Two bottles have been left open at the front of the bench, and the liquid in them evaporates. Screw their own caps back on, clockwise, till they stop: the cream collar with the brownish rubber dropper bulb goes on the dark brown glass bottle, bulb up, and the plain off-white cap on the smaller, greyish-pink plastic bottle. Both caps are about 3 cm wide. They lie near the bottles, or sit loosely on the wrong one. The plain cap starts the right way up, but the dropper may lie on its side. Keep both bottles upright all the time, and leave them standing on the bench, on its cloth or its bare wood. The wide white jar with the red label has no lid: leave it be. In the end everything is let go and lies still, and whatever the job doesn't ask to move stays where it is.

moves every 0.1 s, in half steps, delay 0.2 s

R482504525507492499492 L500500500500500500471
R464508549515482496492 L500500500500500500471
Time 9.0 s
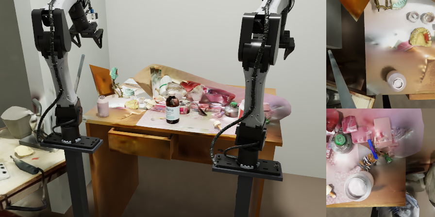C523 R597565523512589544597499474093 L425564566514589543596499472094

R450512565520476496495 L500500500500500500484
R442504568527476495500
R439496569530476497500
R435492567534476498500
R430488564533476500500
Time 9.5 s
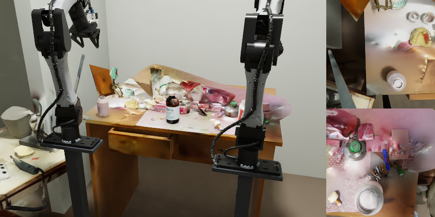C523 R587570532507585551599498489085 L425564566514589543596499472065

R425490562534476503500
R422488558534476503500
R418486552533476505500
R413482548535474505500
R411480544534474507500
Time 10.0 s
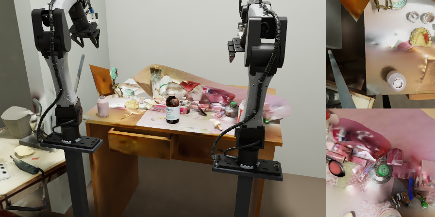C523 R573573542497577564600498507085 L425564566514589543596499472065

R409482534533474509500
R407482529532474511500
R406484522531474510500
R404482517530474512500
R404480512530474512500
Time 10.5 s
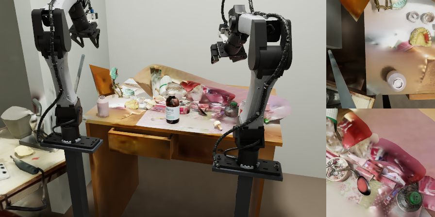C523 R557575547484568571597498523085 L425564566514589543596499472065

R404480508531474514500
R433476506525482512500
R433474502524482514500
R426474498524480514500
R408480490525476516500
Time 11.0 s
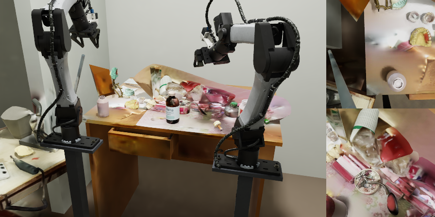C523 R540577548469559575592499539085 L425564566514589543596499472065

R430480494520482514500
R434476491522482515500 L523504508494492493500
R429472486524482516500 L544506519492486485500
R409478477525476518500 L562508527488480479500
R434478485519482516500 L542500524492480483500
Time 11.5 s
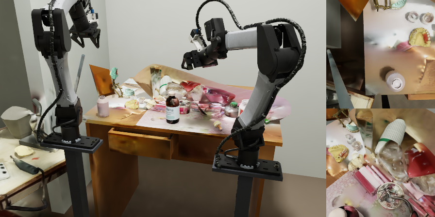C523 R526578545457550575586499551085 L427565567515589542596497473065

R438474486521484517500 L544496523493476481500
R432472481522484519500 L554494521494472480500
R413478470522478519500 L570498526491470478500
R437478479516486517500 L554498521492476483500
R441474485518488517500 L552500520492474483500
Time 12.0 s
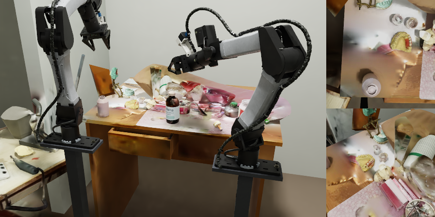C523 R512579540443541571578499563085 L438567570520591536598486483065

R434478485519488520500 L560500517491470482500
R417488474519484520500 L573500519490468480500
R411490478517486519500 L585506516485468480500
R410484489519490520500 L584510513483464481500
R414480495518494522500 L582510508484464483500
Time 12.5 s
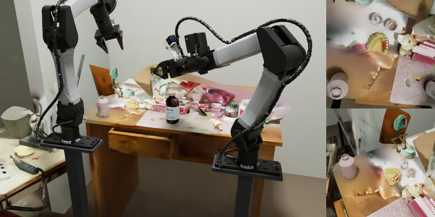C523 R497580534431530566569499572085 L451570572524592530597476498065

R417488503517500521500 L581510503484466483500
R420494511515504520500 L579512497484466486500
R418496519515506520500 L580512495484468488500
R420494529515510520500 L582516490483468490500
R421486536516512523500 L578518488482468491500
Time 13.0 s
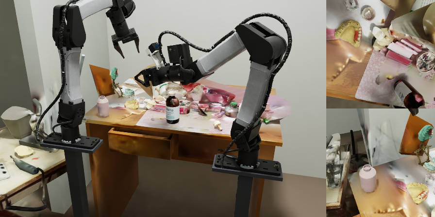C523 R479586532426523563564498577085 L468574571527594523594469517065

R424484539516514523500 L574520484481468493500
R448476531512512521500 L548512492486474496500
R453488529511514519500 L547514485487474499500
R451498530509514518500 L549518476487474500500
R437516535509516518500 L560524471483472503500
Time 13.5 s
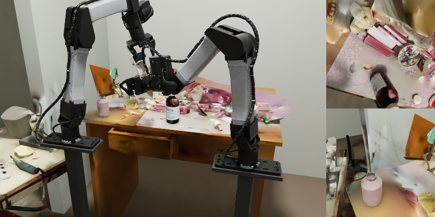C523 R466593537428518567568497574085 L483579567528595515589468533065

R455514525507512514500 L544520477488478503500
R461518521506512511500 L538522476488478507500
R463518522507512514500 L532524469487476509500
R450532525507514514500 L541528464485476513500
R459534516504510511500 L533528467488480512500
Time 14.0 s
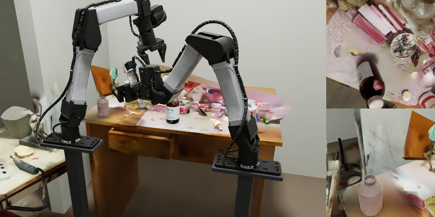C523 R456601542433514573573497568085 L495583561526596510584472546065

R465542512504512511500 L530530461489480515500
R467538513506512511500 L524530458490478517500
R464544516505512513500 L527532453489476519500
R471542511504510511500 L522528462490480517500
R479536508504510511500 L513528464491480518500
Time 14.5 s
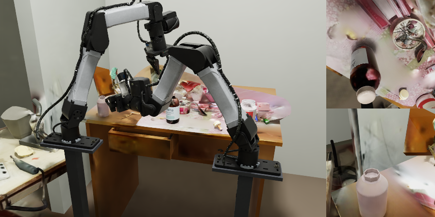C523 R450613544437513576576497564085 L503588554521598506582480554065

R482526505504510511500 L506522469494482517500
R482520505505508513500 L500520471496484518500
R484522501504506511500 L499518478497486516500
R488518501502506510500 L499516479497488516500
R488514501502506510500 L495514482498488514500
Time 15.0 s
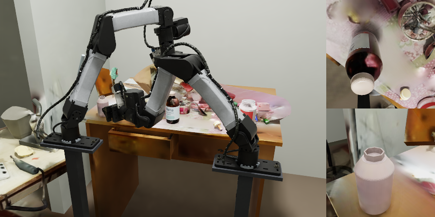C523 R447623545440512579579496561085 L509592547515599503578486561065

R489508499502504510500 L493514486498490514500
R489510499503504508500 L492514485499492513500
R489512499501504507500 L493514486499492513500
R489514499501504507500 L493514486499492513500
R490510498501502507500 L492514489499494513500
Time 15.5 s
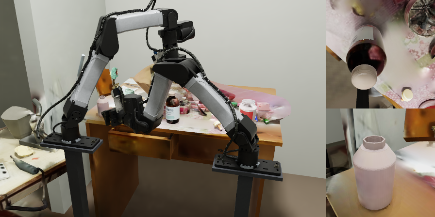C523 R446627546442511581581497559085 L511594544512599503576489564065

R492506498501502507500 L489512495497496512500
R493502497501502507500 L487506499498496510500
R492498498501502507500 L486504498499496511500
R493498497501500507500 L486504498499498511500
R493500497501500507500 L486506498499498511500
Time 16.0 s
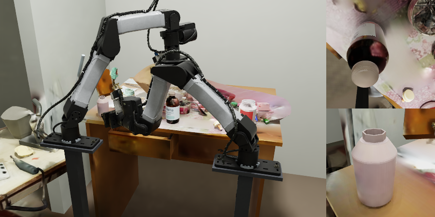C523 R445629546443511581581497558085 L512595542510599502575491565065

R495502497 L487506499498498508500
R496500498 L490504498499498506500
L495502497
R499496502
hold
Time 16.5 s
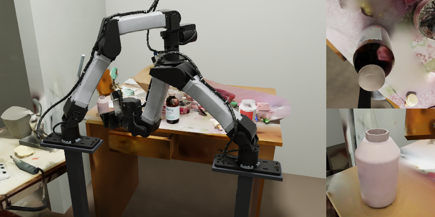C523 R444629545442509581581499558085 L510595542506600502574494567065

hold
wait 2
L498510504499502502500
L496518505
L494532504496502505500
L494540504496502505500
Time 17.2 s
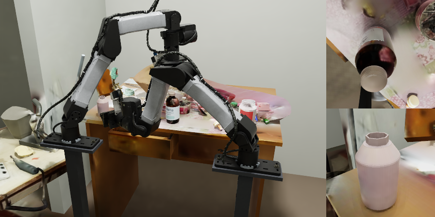C523 R444628545442508581582500558085 L510596542505600502574495567065

L498536504496502503500
L501532503497502501500
L503526504497502501500
L501522503
L499522502
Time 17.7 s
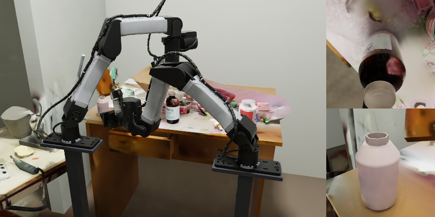C523 R444628545442508581582500558085 L509602541501600500574499567065

L496524500496502503500
L496522500
L497516501
L497514501
L497508501
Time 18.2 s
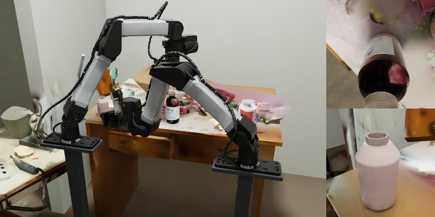C523 R444628545442508581582500558085 L509605541500600499574501567065

L499504502
L497504501
L497504501
hold
hold
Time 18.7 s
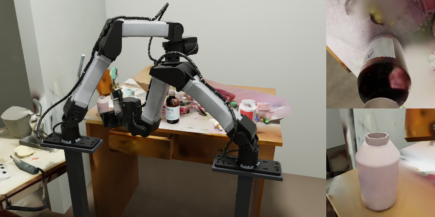C523 R444628545442508581582500558085 L509606541499600499575501567065

L499496502
L498496499
L498496499
L499494497
L500492500
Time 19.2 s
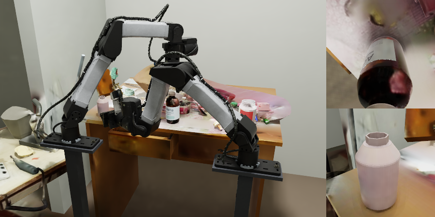C523 R444628545442508581582500558085 L509607541499600498575502566065

L500492500
L499490502503500499482
L496488503503500499482
L498488504503500499490
L498488504
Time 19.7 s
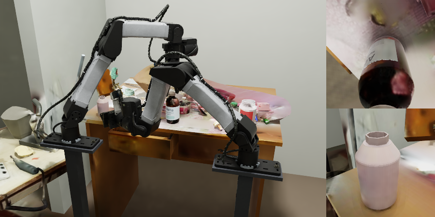C523 R444628545442508581582499558085 L508607541499600498575502566052

L498488504
L498488504
L498488504
L496490503
L496492503
L496494503
hold
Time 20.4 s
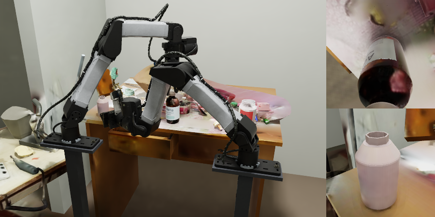C523 R444628545442508581582499558085 L508606542500600498575501566047

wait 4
L503506499
L503508499
L503508499
L503508499
L503508499
L503508499
L503508499
L501508498
L501508498
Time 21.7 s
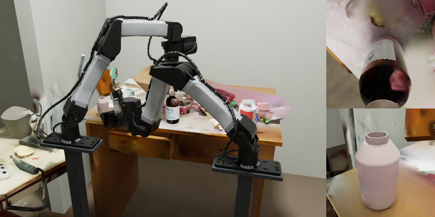C523 R444628545442508581582499558085 L508606542500600499575501566047

L499506497
hold
hold
hold
hold
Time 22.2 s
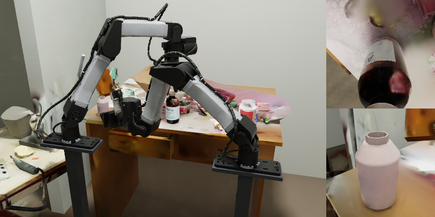C523 R444628545442508581582499558085 L508607542500600499575501566047

hold
L500500500498500499460
L500500500498500499460
L501500498498500499473
L501500498500500500473
L501500498500500500473
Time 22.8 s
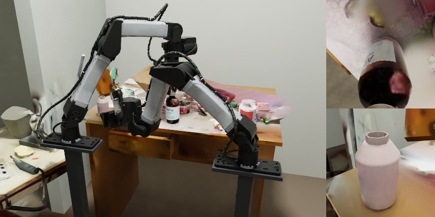C523 R444628545442508581582499558085 L508607542500600499575501566028

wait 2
L496478498
L493456497497500501490
L480432504504496497490
L470422512507492494490
L437454517505486504490
L416472524504480511490
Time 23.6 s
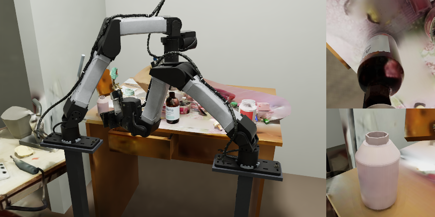C523 R444628545442508581582499558085 L508601542502600500575498566028

L406488526501478516490
L405504524500478520490
L407510523500478520490
L415510517499480517490
L415504522501480512490
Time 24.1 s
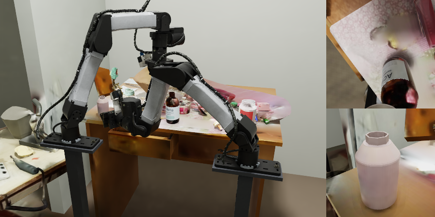C523 R444628545442508581582499558085 L494598546495600500567503574028

L413502525501478507490
L419502526502480505490
L421504531504478502490
L423506532504480497490
L426508531504480497490
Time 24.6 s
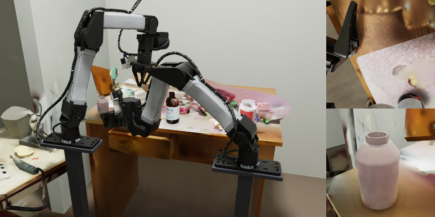C523 R444628545442508581582499558085 L476601550488599495555511583028

L424506530505480494490
L425506527506480492490
L425508524506480492490
R490500513 L425508522507478490490
R478498527504500502500 L427510519508478488490
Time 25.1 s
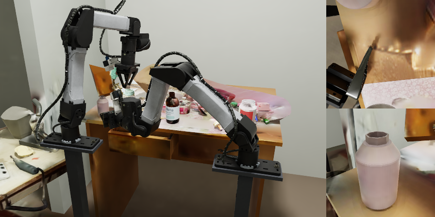C523 R444628545442508581582499558085 L457604555490599494539509592028

R469496538 L426512516506478487490
R470498541505500503500 L430510511508478488490
R476500537 L441510508508482488490
R478500532 L454510505507486490490
R482502525504500497500 L464508505508488493490
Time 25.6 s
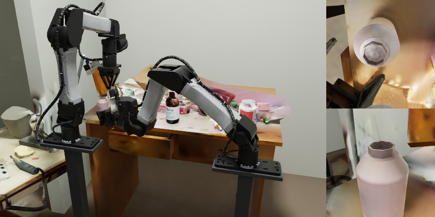C523 R439628550442505582582500558085 L442606557496600495524506597028

R484500519 L471506506507490494490
R488500516 L480504506505494494490
R490500517 L489500506504496495490
R489498519503500499500 L497498505
R487498518 L500498504
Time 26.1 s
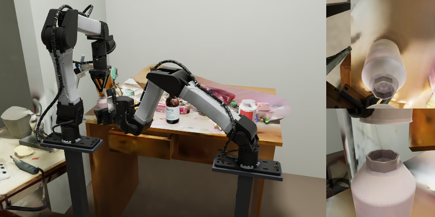C523 R436628554443504582582500557085 L434608557499600498515502599028

R487500518
R488502516503498499500
R490500517
R494498513
R496498509
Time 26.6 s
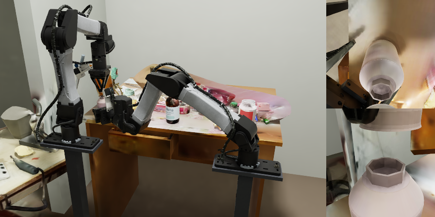C523 R434628557442503582582500558085 L435608557500600499515501599028

R497496505
R496496505
R498496504
R498496504
R498496504
R498498504
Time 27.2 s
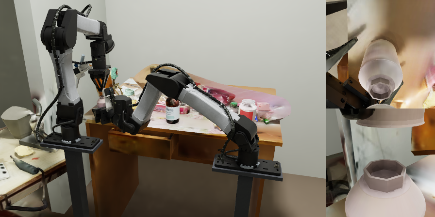C523 R433628558442503581582499558085 L435608557501600499515501599028

hold
hold
hold
hold
hold
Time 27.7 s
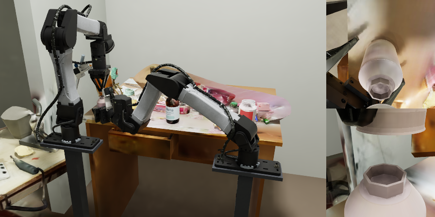C523 R433628558442502581581499558085 L435608557501600499515501599028

hold
R504500502500500500460 L497516501500500500504
R505500503500500500460 L497530501
R505500503500500500460 L497528501
R504500502500500500460 L499526506503502499490
R504500500500502500460 L502522510
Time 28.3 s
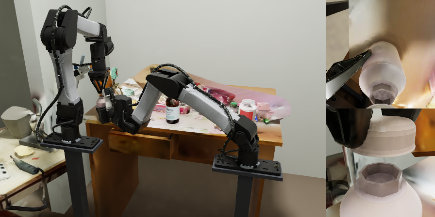C523 R433628559442503581581499558049 L434611557500600498515502599028

R504498500500502500460 L501524507503502499504
R504500500 L503520508
R504500500 L502520505
L502520505498500499490
L499522506
